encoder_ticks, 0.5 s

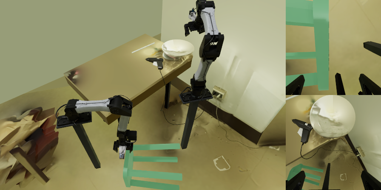R joints -13 76 98 -83 -5 -12, 278 -448 1004, 49 -1 -87, 1 -100 2, 95. L joints -105 176 72 12 9 90, -94 146 340, -15 8 -99, 25 97 5, 95. Camera -777 97 1610, 69 -12 -72, -21 -98 -4
1902,2918,3163,1104,1990,1908,95,858,4051,2866,2180,2155,3072,95

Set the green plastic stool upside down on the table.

1902,2918,3163,1104,1990,1908,95,872,4236,3108,2142,2157,3103,95
